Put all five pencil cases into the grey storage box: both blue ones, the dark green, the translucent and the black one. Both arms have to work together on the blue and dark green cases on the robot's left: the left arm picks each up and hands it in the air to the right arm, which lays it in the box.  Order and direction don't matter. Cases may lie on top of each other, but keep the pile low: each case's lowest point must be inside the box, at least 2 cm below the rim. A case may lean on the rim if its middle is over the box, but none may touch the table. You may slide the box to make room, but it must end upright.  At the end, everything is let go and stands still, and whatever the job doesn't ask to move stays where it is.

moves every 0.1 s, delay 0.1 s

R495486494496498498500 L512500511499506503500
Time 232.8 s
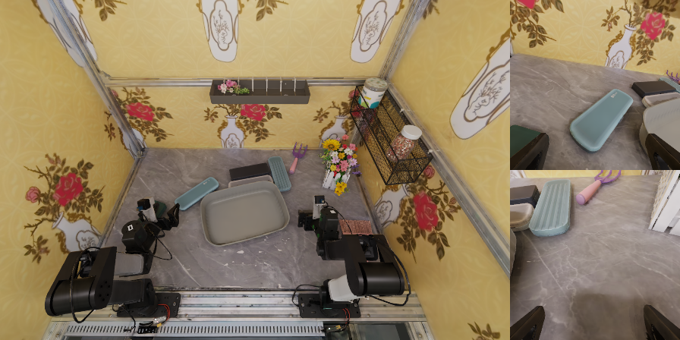C550 R556717365492551586600506505090 L410698364521515597596480483090

R490472487492497496500 L524500521498512505500
R472457480484494493500 L541498538497522509500
R455456474476492491500 L553495548497529512500
R439485467464493489500 L561497552495533514500
R437513460457497488500 L565503550493535516500
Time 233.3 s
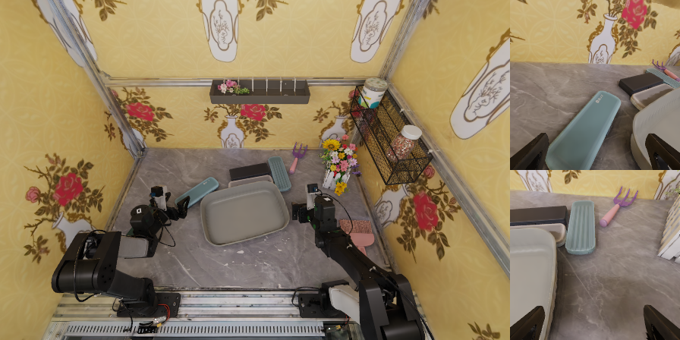C550 R543697365485554583599503516090 L422697377538519590592486464090

R439530458454501486500 L566508547492536516500
R442526460457503485500 L565513544490537517500
R442513466462503486500 L565515542489538517500
R440504469466503488500 L565515540489538517500
R446515466469502489500 L565516537488538517500
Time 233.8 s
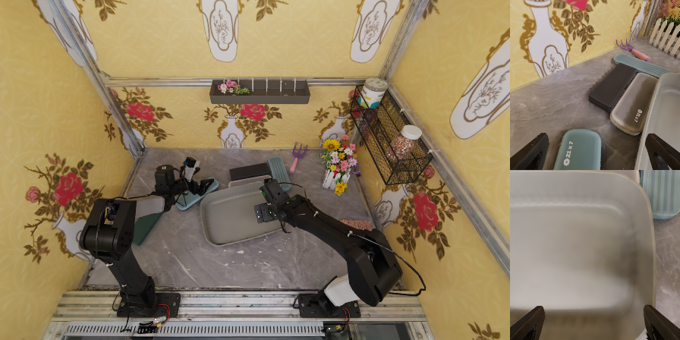C550 R508700356486588546597501526090 L448694401567533566570500429090

R452529461471502489500 L564518533487538517500
R475545460477502490500 L559528528486537516500
R491550465485503493500 L553537522485535515500
R503538476492503496500 L535553505485526512500
R503528484496503498500 L520563490485518508500
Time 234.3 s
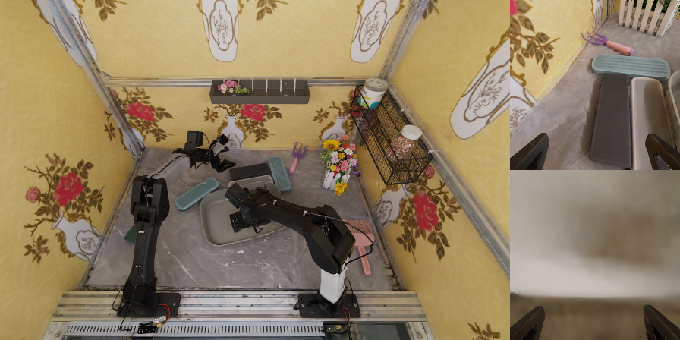C550 R492712346495598521596499526090 L473696425580549534534510407090

R498515493 L507557477485511505500
R497509496 L504539484490507502500
R499506496 L503515490496505500500
R501506495 L504502494499504498500
R502506494498499497500 L504499496500503498500
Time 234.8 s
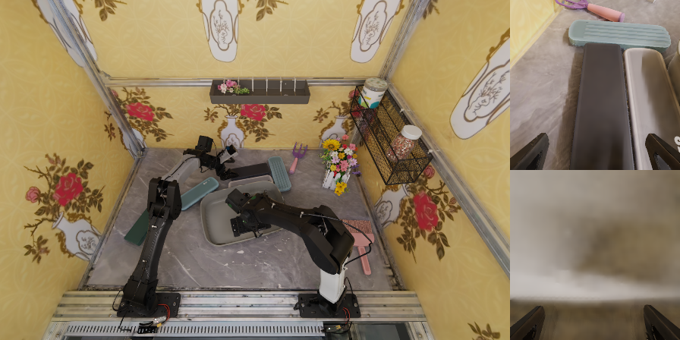C550 R491716345494598521597501524090 L475713422579559520525500403090

R503506494497499497500 L505498496499503497500
R503506494497499497500 L504498496499503497500
R503504495 L504499496499503498500
R503501496 L504499496499502498500
R502500497 L503500497
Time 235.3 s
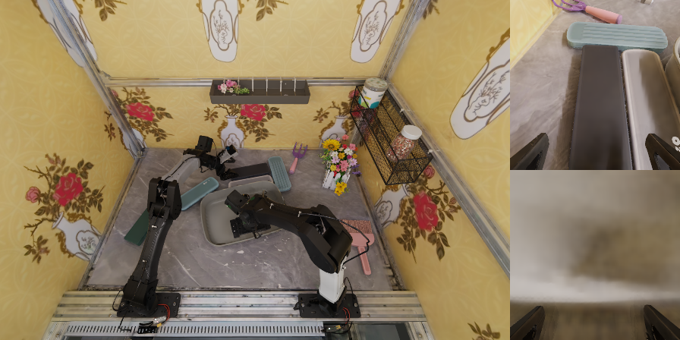C550 R491718344496598519597500525090 L476713422580558519523500403090

R501500498 L502502498
L502503498
L501503499
L501503499
L500503499
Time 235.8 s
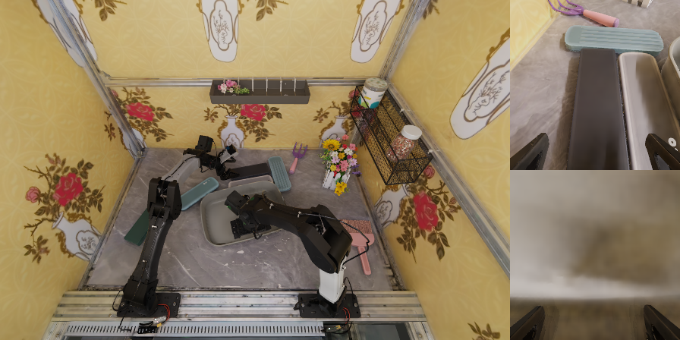C550 R492718344496598518597499525090 L477712421581557518522499402090

L500503500
L499503500
L499503500
hold
hold
hold
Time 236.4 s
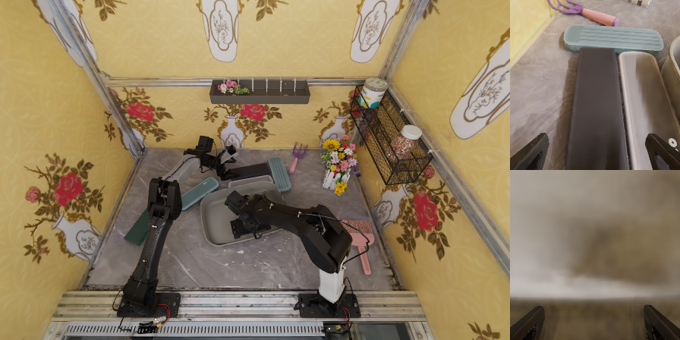C550 R492718343496598518597499525090 L477713421580557517522499402090

R502500493 L499511502
R504500485 L499521504500501500500
R507500477 L499526505
R508496476 L498524505
R507492476503502503500 L499508506503501500500
R507492478503502503500 L498497507505501500500
R508494478503502502500 L498498507504500501500
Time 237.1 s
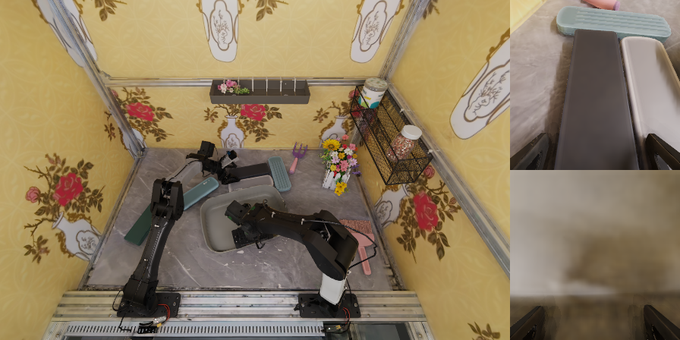C550 R494719334497599516596498527090 L477721421581557514521495402090

R509495478502503502500 L497498506504500501500
R508496482502503501500 L498498505503500501500
R507496486502503501500 L497498505503500501500
R505496493502502501500 L498498504
R505496497502502501500 L498499502
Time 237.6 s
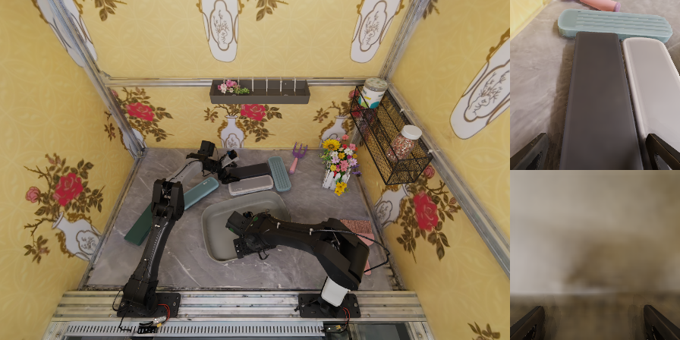C550 R495719326497599517596499526090 L477721422581556515520497402090

R504495500502502501500 L499499501
R504495500
R504495500
R504495500 L499499501
R503496501 L499499501
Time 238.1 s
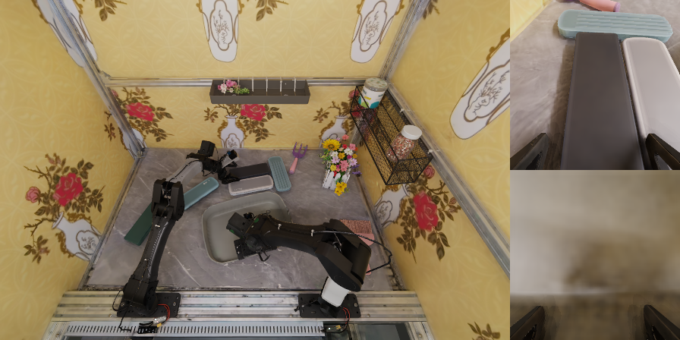C550 R496719325496598517597499525090 L477721422581556515520498402090

R501498501
hold
hold
hold
R501484505 L499500501500499500463
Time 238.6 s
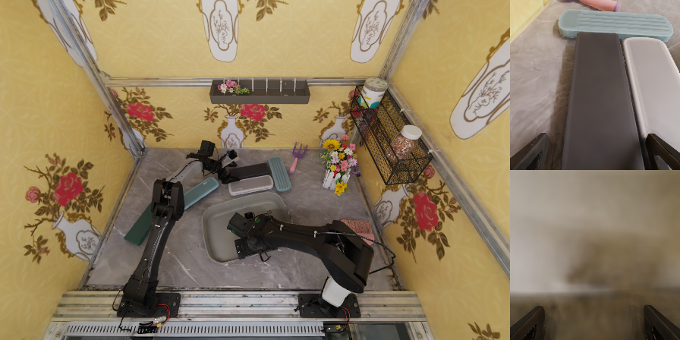C550 R496718325496598518597499524090 L477721422581557515520498402090

R502469509 L499499501500499500463
R505446519 L499499500500500500480
R506429528502500502500 L500499499500500500485
R521433541504499501500 L500499499500500500485
R535446546505498500500 L500499499500500500485
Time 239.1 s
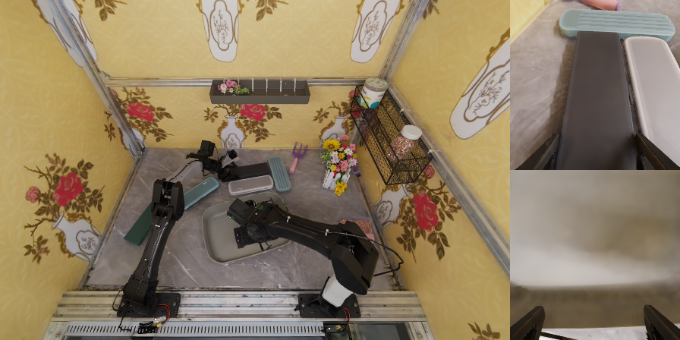C550 R496702332494597522597501522090 L477721422581557516520499402068

R547464552506497498500 L498484496
R549473557508496499500 L495469492
R545475561510495501500 L492445487
R541472565512494503500 L490423484
R535469569514493505500 L490414485502501497490
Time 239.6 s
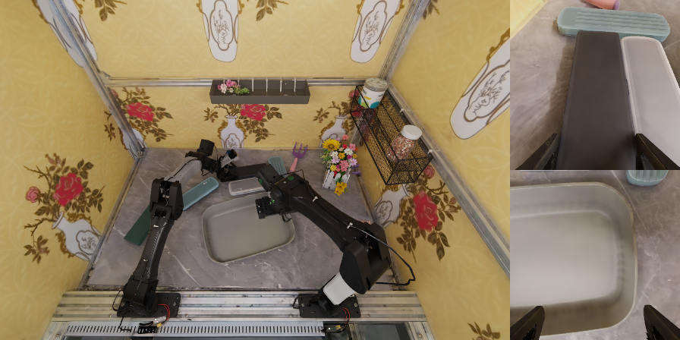C550 R517690353497596529599498517090 L476717420579560515521497402068

R532469571515492505500 L491414486503501496490
R526477564513492504500 L493432489502501496490
R520484556511492504500 L496450489501502497490
R511489542508492504500 L499468490500502497490
R504489533507493504500 L500478491499502497490
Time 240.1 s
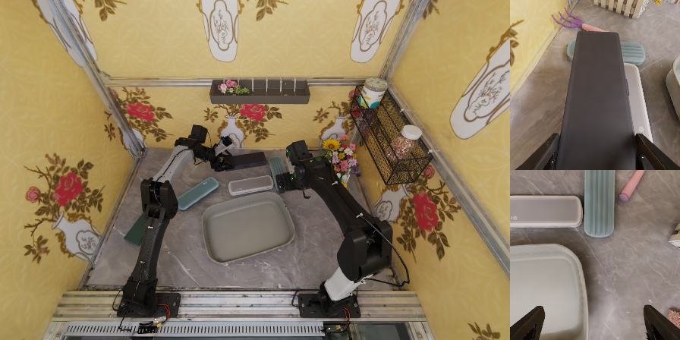C550 R534681373495590542598498517090 L472696418579559517522500402068

R498491524506494503500 L501483493499502496490
R495494518504495503500 L501482495501502496490
R495496515503496503500 L501481497502502496490
R496497515503497503500 L501480498502502496490
R496497514503498503500 L502480498502502496490
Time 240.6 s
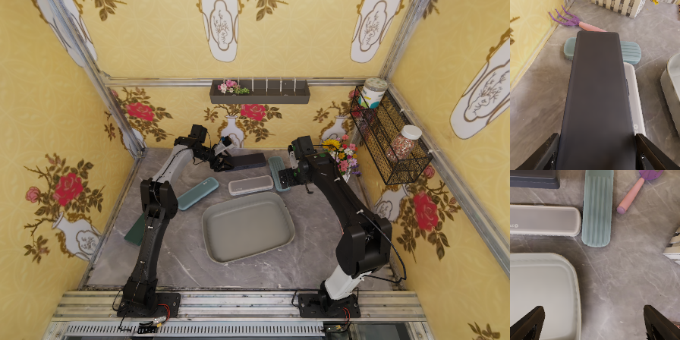C550 R535679377492589545598498521090 L472696416578560516522497402068

R497497514503498503500 L502482499502501496490
R497497512503498502500 L502493498501501497490
R498498508502499502500 L501499498
R498498504
R499499502 L501497501
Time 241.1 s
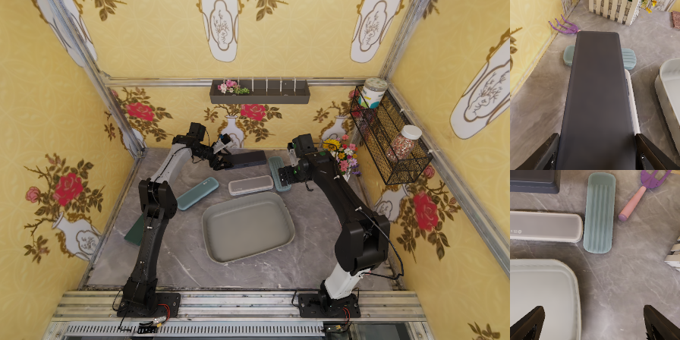C550 R534679380490588546597500523090 L472692416580558515520498402068

L500497501
L500498501
hold
hold
hold
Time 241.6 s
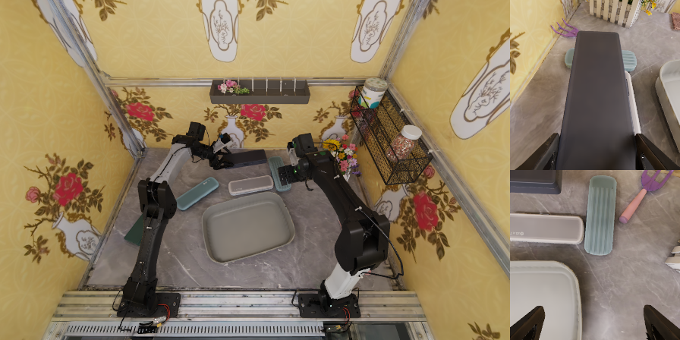C550 R534679381489588547597500523090 L472691416581557516520499402068

hold
L503502485
L507502471499499501490
L512499449499498502490
L518489443505498502490
L524489437507498502490
L525491438507497502490
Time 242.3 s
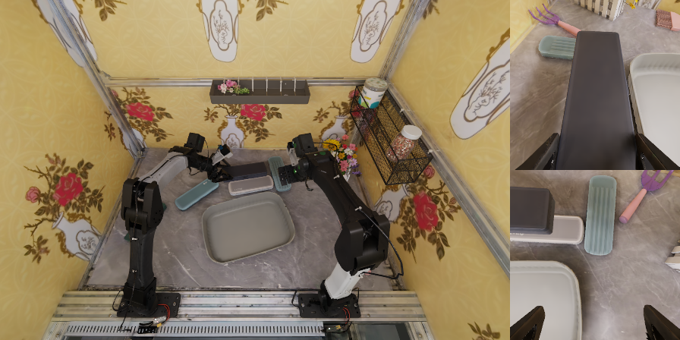C550 R534679381489588547597500523090 L473692396579559512521492402068

L521497441506495503490
L518501443504494504490
L517506446503493504490
L516509448503493504490
L511525465503493503490
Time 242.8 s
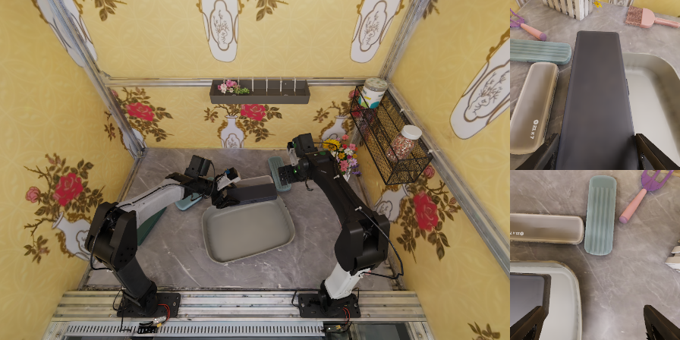C550 R534679381489588547597500523090 L481690364578561514520496402068

L507540482502493503490
L503552501502493502490
L501556510503494502490
L503551514504495501490
L503546514504496501490
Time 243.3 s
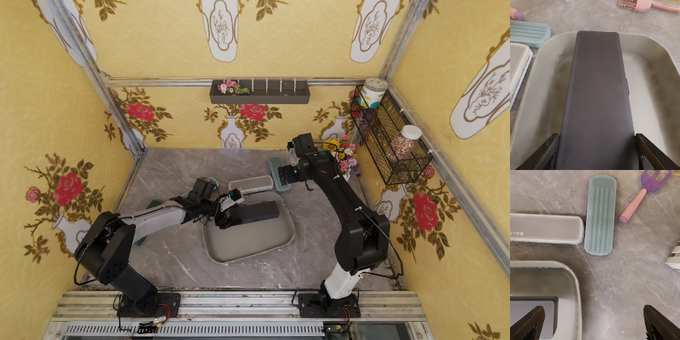C550 R534679381489588547597500523090 L483704353577562516523496403068

L503534513504497501490
L503526512504498501490
L502519509503498501490
L501516506502498502490
L499515504501498503490
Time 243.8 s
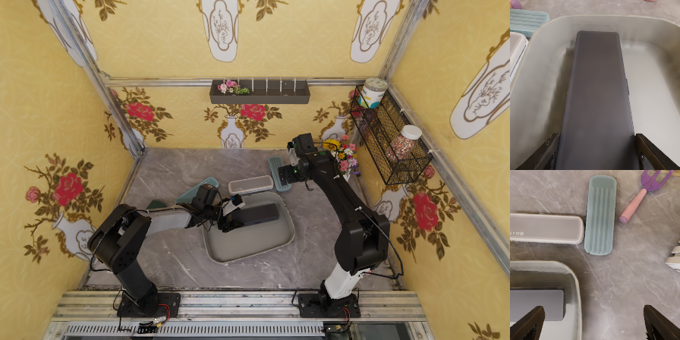C550 R534679381489588547597500523090 L484712356578560518524498403068

L499515504500498503490
L498516503499498504490
L498517503499498504490
L498515502499498504490
L498509502
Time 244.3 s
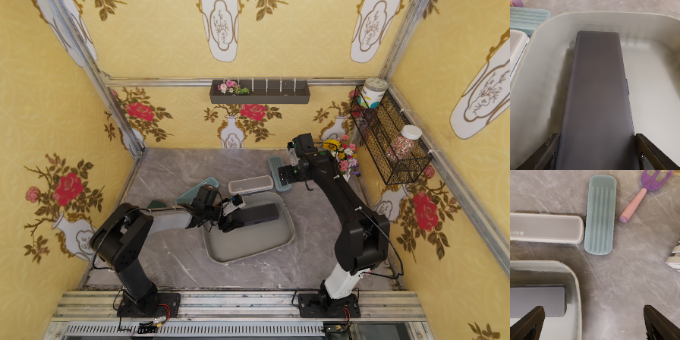C550 R534679381489588547597500523090 L483714356577561519525499403068

L500504501
hold
hold
hold
hold
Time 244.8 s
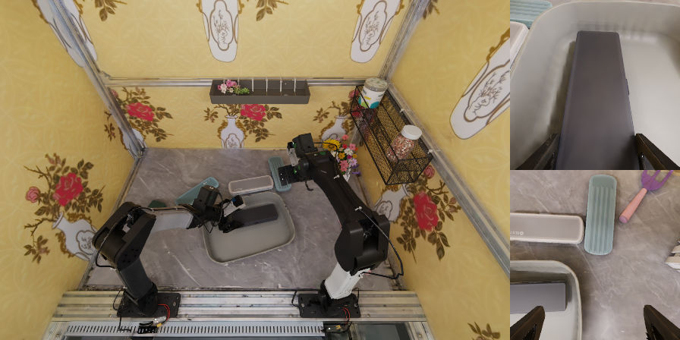C550 R534679381489588547597500523090 L483716357575563520527499404068

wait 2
L500499500500500499522
L500499500500500499522
L500500499500500499517
L499501498
L499501498
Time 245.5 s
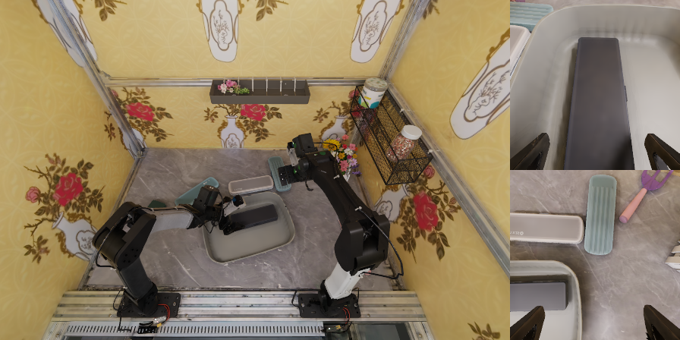C550 R534679381489588547597500523090 L483716357576562521527500404089

L499501498
L499486499
L499472500
L498457517498501504500
L499441537500502505500
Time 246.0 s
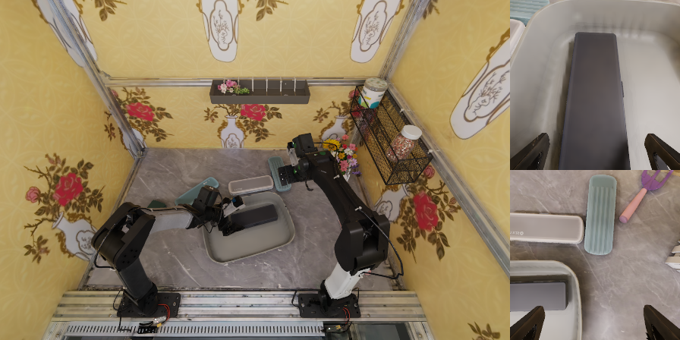C550 R534679381489588547597500523090 L483715356575564519527498404089

L497452558500504509500
L489480564496505514500
L483513561489506520500
L481524555487507522500
L482525548489507521500
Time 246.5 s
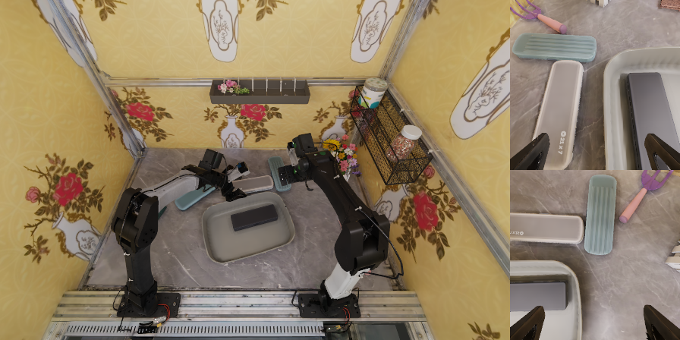C550 R534679381489588547597500523090 L486699386570569520524503403089

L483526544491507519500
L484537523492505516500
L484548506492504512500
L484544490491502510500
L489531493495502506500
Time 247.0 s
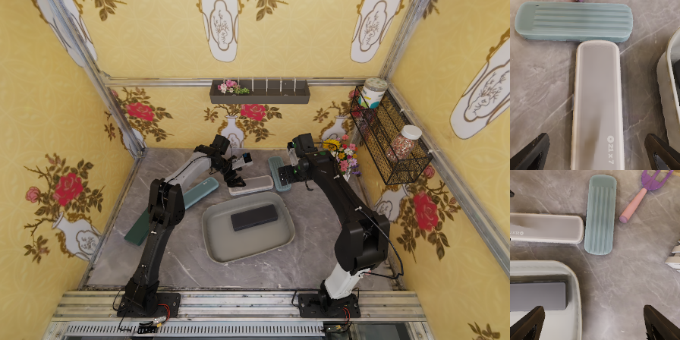C550 R534679381489588547597500523090 L484709403559580512519501402089

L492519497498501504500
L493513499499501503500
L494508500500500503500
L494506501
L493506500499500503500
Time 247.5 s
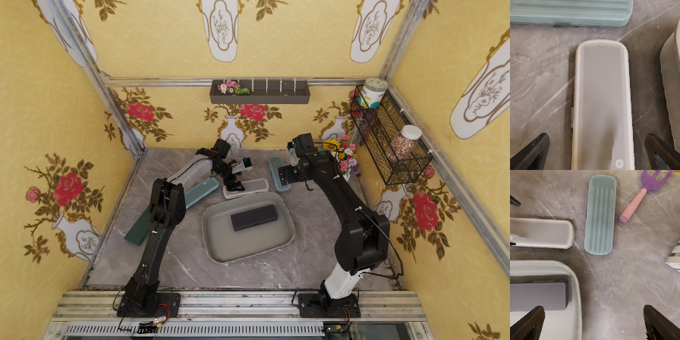C550 R534679381489588547597500523090 L483714402558581509518499402089

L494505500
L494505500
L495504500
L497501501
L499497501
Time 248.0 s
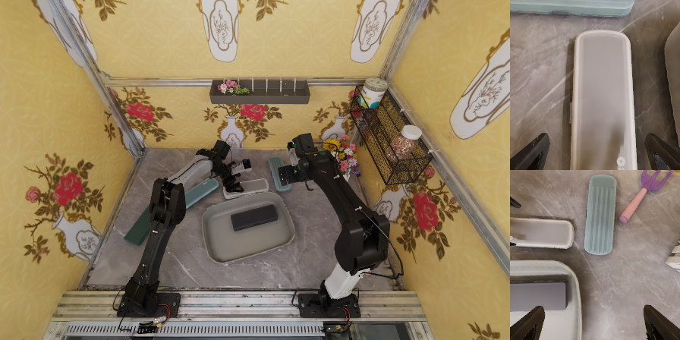C550 R534679381489588547597500523090 L482716401556583508518498402089

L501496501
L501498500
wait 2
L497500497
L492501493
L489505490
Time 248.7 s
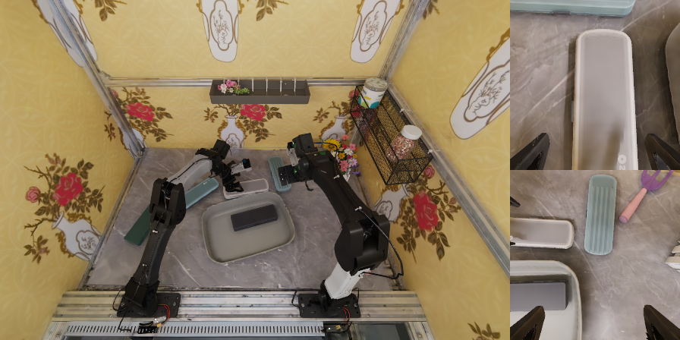C550 R534679381489588547597500523090 L481717401555583508517498402089

L487501490
L493497498505501498500
L498497503508501497500
L502499505507501496500
L502501503506501497500
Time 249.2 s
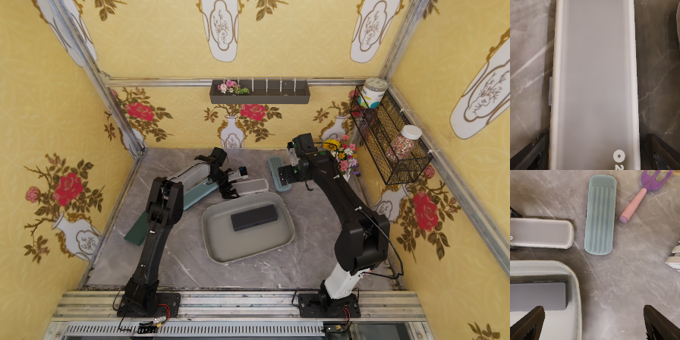C550 R534679381489588547597500523090 L477725398553584505518495402089

L502498502504500498500
L501498499
L500497497
L499497496
L499497495
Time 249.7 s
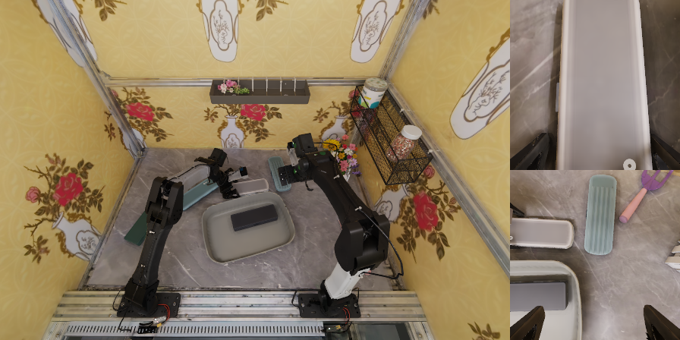C550 R534679381489588547597500523090 L478726400555583509517499401089

L499497495
L499497495
L499497496
L500497497
L500497498
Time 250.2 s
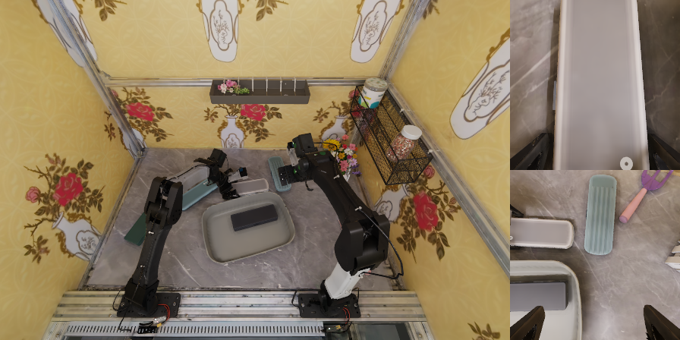C550 R534679381489588547597500523090 L477726399555583509517500401089

L500497498
L500497499
L501497500
L501498501
L501498501
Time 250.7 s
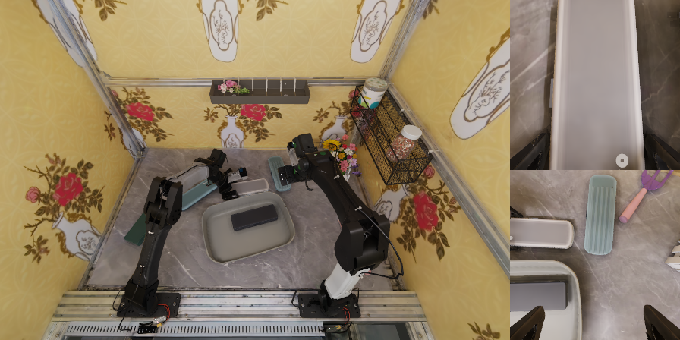C550 R534679381489588547597500523090 L477726398555583508517498401089

L500498502
L500498502
L501498502
L501498501
L501498502
L500498502501500499471
L501498501501500499471
L501498501501500499484
L501498501501501499486
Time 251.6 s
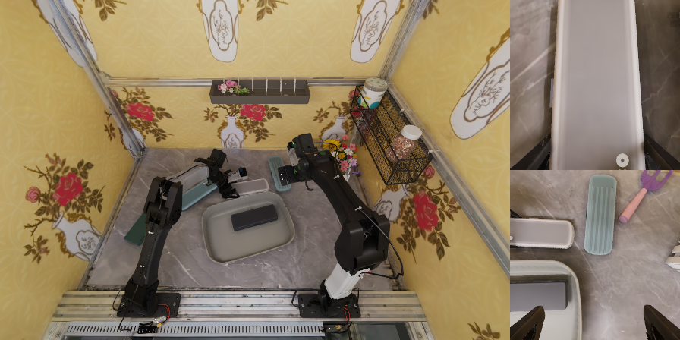C550 R534679381489588547597500523090 L477726398555583508517498402075

L501498502501500499486
L501498502501501499486
L500483501
L499467501
L498441501
L497420502
L500419482501500499490
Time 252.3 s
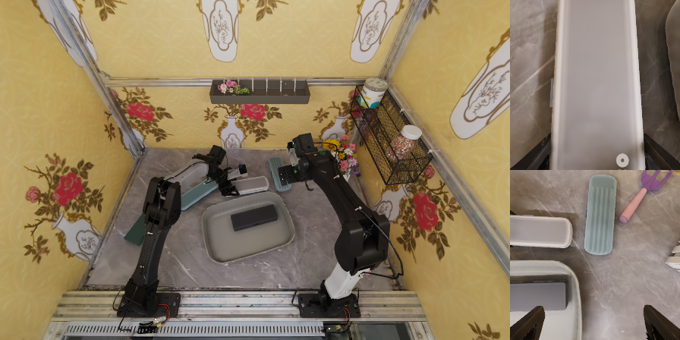C550 R534679381489588547597500523090 L477717399555583508517498402075

L503432459499499501490
L510464432495498502490
L518491422494497503490
R498508511501500500500 L525509420495497504490
R497515523502501500500 L527511430498495503490
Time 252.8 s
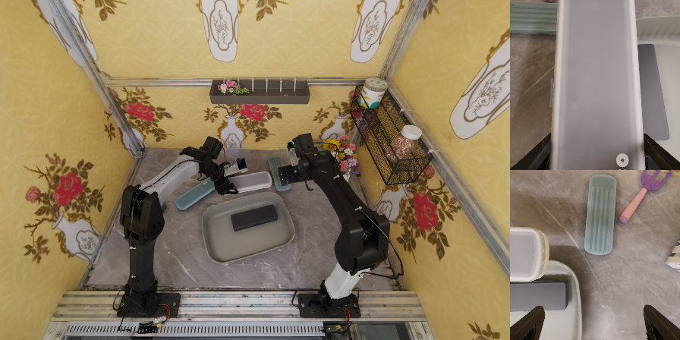C550 R534679381489588546597500523090 L479694378555583509517498402075

R494528542503503501500 L526506438501493502490
R492534557506504501500 L525500442503491500490
R491535567509505502500 L525499443503491500490
R491532570511506502500 L525501443503491500490
R493533564511506502500 L520515460502491500490
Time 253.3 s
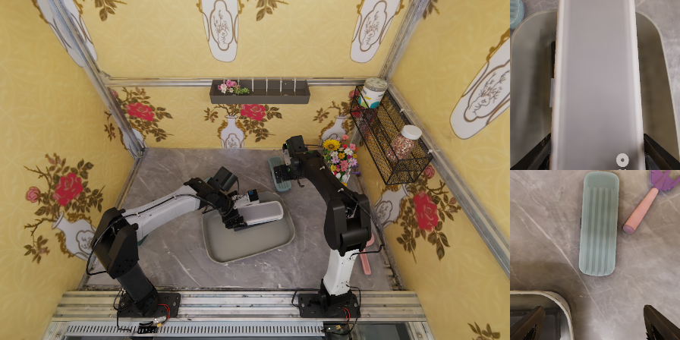C550 R532695396490589545598500521090 L488696345552585507519497402075

R494536557511505502500 L514528476502491501490
R496536540509504502500 L508531496502492501490
R498534527508503502500 L505526508503493500490
R499522517507502501500 L507514512503495499490
R500517510506502501500 L507509511503496499490
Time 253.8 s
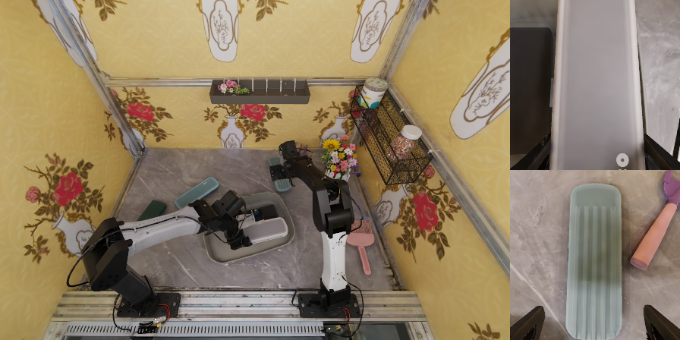C550 R530711411491586551599500517090 L491704333550586510523497403075

R500510508504502501500 L505507510502497500490
R501507505503502500500 L503509508
R501506504 L502510506
R502506502 L502510505
R501507501 L501510505
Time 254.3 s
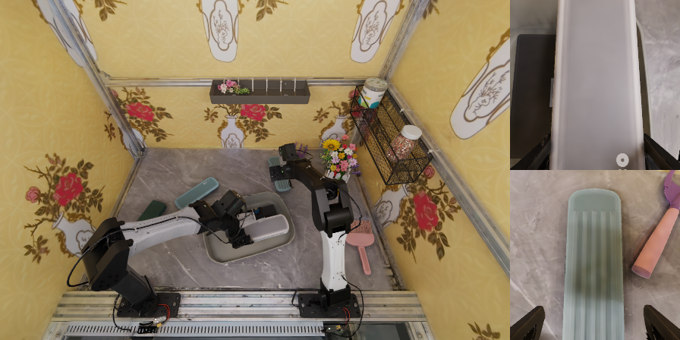C550 R530713413491584554599500516090 L492703334552584512525499403075

R501507500 L500508503
R501507500 L500504502
R501505500
R500502500
hold
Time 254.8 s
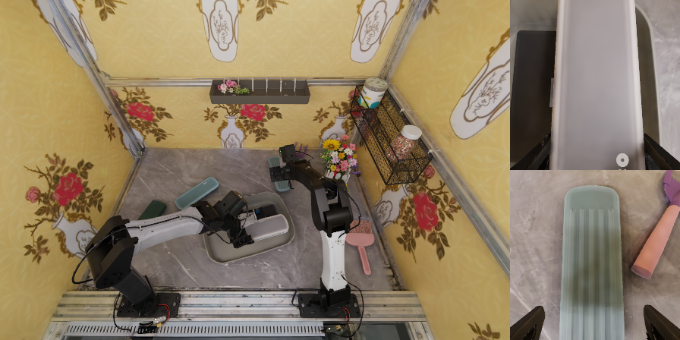C550 R530715413492584554599500515090 L492705335551585513526499404075

hold
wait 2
R499508499 L500510499
R499516499 L500519499
R499524499 L500528499
R499527500 L500531500
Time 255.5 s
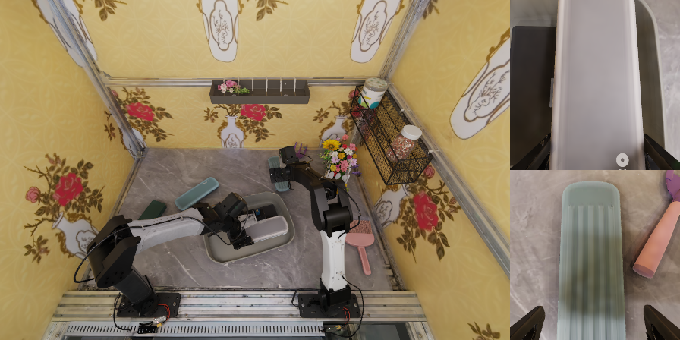C550 R531718412492584554599500515090 L492709335550586513526499404075

R498521502 L503528502
R498513504 L505525504502500497490
R498504505 L506517504502500497490
R498499504 L505510504502500497490
R499499502 L505502504502500497490
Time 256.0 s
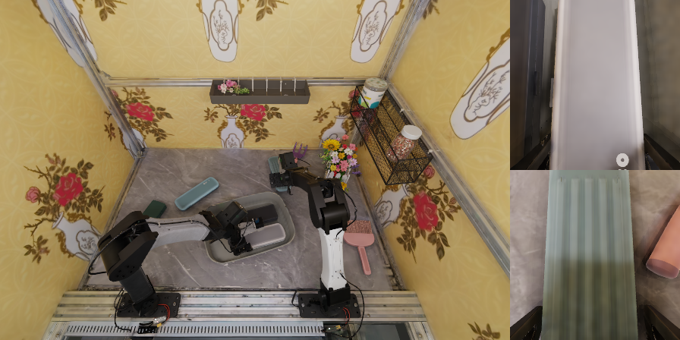C550 R531725412492584554599500515090 L491722334548587512526498404075

L504499503502500497490
L503499501
hold
hold
hold
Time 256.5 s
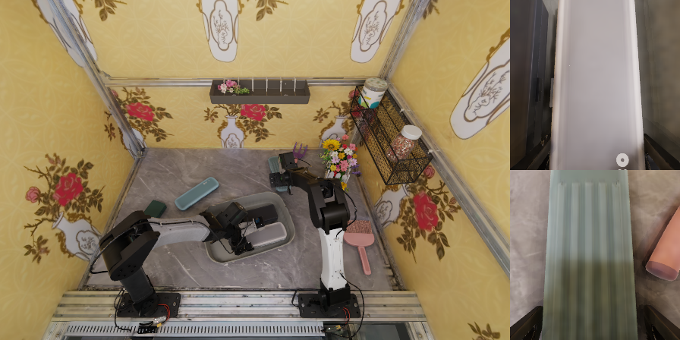C550 R531725413492583555599500514090 L492722335551585513526499404075

hold
hold
hold
hold
R499500500500500500470 L500500500500501500515
R500500500500500500470 L500500500500501500515
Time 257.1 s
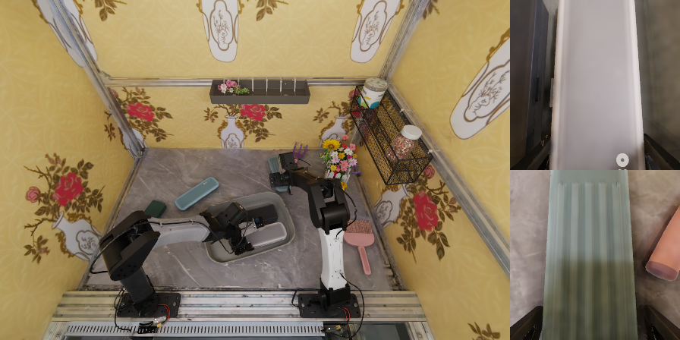C550 R531725413492583555599500514083 L492722335551585513526499404076

R500500500500500500484 L500500500500501500512
R500500500500500500486
R499500500500500500486
R500500500500500500486
R500484499 L500484499
R500468498 L500467499
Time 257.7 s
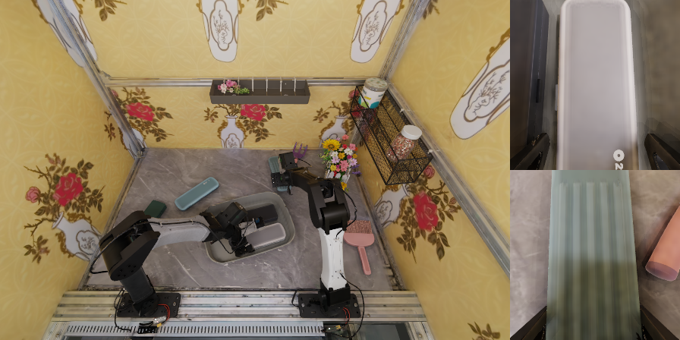C550 R531725413492583555599500514075 L492722335551585513526499404088

R500441495 L490445506500499500500
R500416492 L482425514502497497500
R495408474502499501490 L458439526503493496500
R489410456504498501490 L438463533503490496500
R484439431503497501490 L425490535501489498500
